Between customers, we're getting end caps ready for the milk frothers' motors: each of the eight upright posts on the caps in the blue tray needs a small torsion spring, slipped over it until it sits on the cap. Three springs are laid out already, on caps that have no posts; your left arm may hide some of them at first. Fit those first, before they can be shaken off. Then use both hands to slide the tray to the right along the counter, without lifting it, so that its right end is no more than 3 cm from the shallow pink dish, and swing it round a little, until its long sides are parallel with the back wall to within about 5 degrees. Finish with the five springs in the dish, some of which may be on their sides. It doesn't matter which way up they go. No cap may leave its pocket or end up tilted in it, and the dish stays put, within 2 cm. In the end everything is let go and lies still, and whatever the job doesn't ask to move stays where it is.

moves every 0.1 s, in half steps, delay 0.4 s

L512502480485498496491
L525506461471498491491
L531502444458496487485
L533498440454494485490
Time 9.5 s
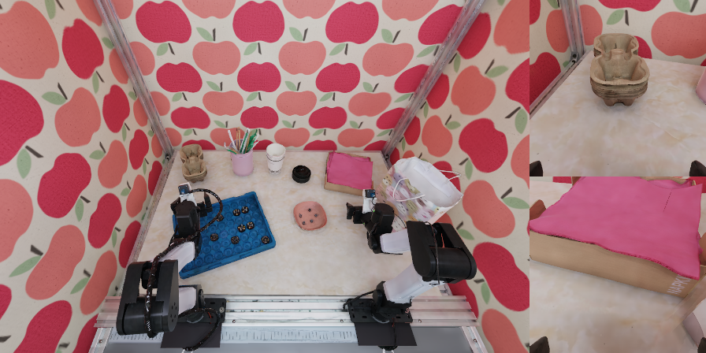C551 R606704386501543590600494502093 L435684379476528593597499525093

L528514434446490484486
L527534424438488485490
L526538416436488486485
L526530414438488487490
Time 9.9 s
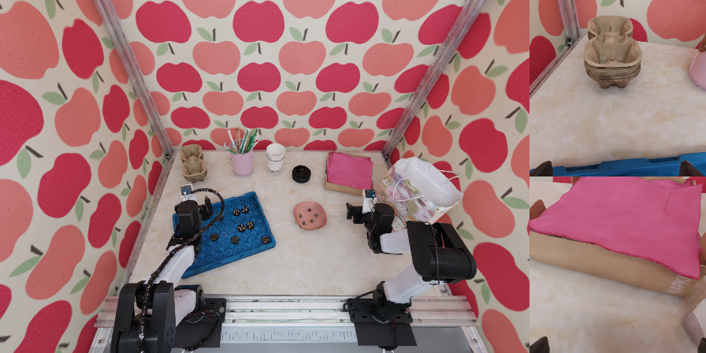C551 R606704386501543590600494502093 L439683374478539590597498524078

L524520413440488487486
L526516412442488489491
L512516432455488493495
L512518434457490493490
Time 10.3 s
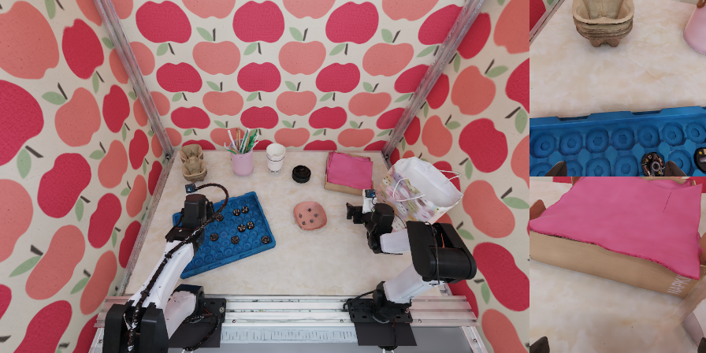C551 R606704386501543590600494502093 L446685365482562576597497526060

L511516438461490495490
L517506443463492492495
L513500458473494495500
L510500463477494495490
